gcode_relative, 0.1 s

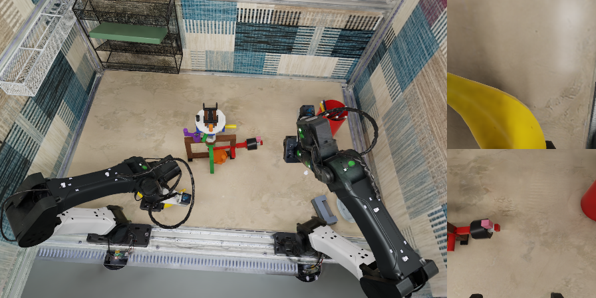R 234 -223 271, 70 10 -71, 10 -99 -5, 45. L 103 185 46, 0 -4 -100, -100 7 0, 28. Camera -184 -28 946, 49 1 -87, 6 -100 2

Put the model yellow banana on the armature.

T1 G91 G1 X3.1 Y7.3 Z4.3 A0.9 B-1.7 C-0.5 S45.8
T2 G91 G1 X1.7 Y-0.1 Z2.2 A-0.5 B0.5 C2.3 S0.0
